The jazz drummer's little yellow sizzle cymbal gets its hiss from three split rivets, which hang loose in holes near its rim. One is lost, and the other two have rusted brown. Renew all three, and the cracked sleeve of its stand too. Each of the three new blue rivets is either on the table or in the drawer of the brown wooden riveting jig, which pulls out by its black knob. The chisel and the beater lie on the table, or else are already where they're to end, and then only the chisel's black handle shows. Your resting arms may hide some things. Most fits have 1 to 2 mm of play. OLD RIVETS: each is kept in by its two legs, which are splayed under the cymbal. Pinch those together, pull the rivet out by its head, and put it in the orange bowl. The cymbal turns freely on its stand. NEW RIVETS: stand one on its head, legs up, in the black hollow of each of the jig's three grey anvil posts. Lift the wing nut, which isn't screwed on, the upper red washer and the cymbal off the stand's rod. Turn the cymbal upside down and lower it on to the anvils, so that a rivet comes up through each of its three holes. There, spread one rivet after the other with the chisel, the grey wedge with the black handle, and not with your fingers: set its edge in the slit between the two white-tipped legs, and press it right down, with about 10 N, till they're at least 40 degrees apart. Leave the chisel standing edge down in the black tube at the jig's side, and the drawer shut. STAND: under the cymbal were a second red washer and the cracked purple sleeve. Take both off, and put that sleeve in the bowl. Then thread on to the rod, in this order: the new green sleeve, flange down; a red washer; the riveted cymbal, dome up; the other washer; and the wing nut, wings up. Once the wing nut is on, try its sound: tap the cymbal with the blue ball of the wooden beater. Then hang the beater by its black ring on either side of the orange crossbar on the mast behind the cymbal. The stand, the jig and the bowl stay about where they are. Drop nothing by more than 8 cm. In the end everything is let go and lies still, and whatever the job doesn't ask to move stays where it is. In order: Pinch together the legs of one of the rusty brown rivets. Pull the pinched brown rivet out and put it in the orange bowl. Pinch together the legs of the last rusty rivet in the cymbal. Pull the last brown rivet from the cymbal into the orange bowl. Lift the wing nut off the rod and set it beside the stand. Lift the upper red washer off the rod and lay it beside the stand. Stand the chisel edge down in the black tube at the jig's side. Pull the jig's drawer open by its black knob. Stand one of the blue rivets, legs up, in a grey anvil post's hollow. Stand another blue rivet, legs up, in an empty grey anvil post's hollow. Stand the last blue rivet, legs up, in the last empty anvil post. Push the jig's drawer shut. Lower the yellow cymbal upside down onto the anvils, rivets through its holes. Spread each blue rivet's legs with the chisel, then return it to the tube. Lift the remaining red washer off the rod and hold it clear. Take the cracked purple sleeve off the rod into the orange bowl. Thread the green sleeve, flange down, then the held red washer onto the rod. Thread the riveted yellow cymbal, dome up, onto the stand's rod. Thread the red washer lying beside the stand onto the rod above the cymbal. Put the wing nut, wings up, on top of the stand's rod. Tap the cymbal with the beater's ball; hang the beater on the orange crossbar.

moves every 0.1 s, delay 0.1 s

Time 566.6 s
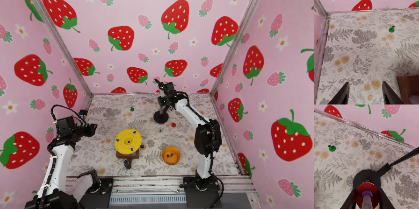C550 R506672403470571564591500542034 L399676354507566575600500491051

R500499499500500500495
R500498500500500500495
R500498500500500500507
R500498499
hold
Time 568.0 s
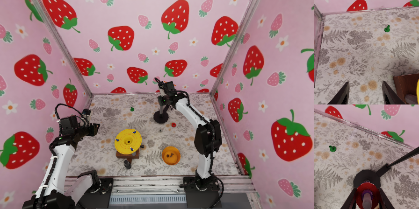C550 R506668403470570564591500542034 L405676356511566574599500485051

R501482499 L530492519504500498500
R501484498 L533489522506501498500
R500491499 L523488519506499499500
R500493499497500499500 L523484520507499499495
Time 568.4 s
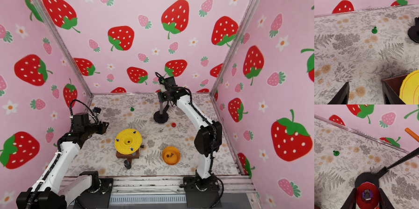C550 R506658403469568566591500542034 L419677360519566572597498476051

R500495499496500499500 L526482521508499498495
R500490500497500499500 L534482524508501498500
R500492499 L525484520507500498500
R504493497 L525484521507499498500
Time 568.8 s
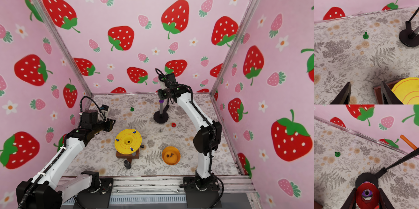C550 R506654403469569566591500542034 L428675364523564573596498471047

R508495495497502499500 L528483521508500497500
R510492494498502499500 L536482524508501497500
R509491496 L528484520507500497500
R518497490499503500500 L527483521508500497495
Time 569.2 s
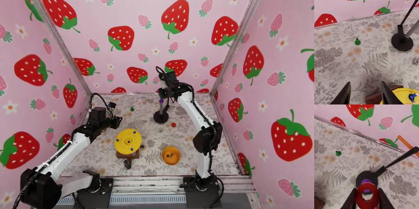C550 R507652401470571564591500542034 L440674369528562573594498466047

R527502483500504500500 L530482521508501497495
R535505476501506500500 L537482524508502497500
R527496482504504502500 L530483519507501497500
R525491485507504503500 L529483519507501497495
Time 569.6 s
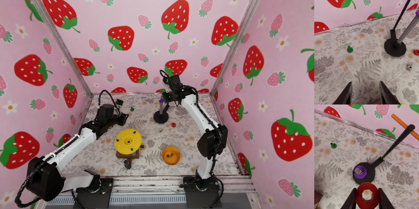C550 R516657394475575562593500538034 L451673374533559573592498460042

R526494486508504503500 L531483520507501496495
R532504481506505502500 L538482523508502496500
R525500486505504502500 L531485519507502496500
R524497487506504502500 L531485518507502497500
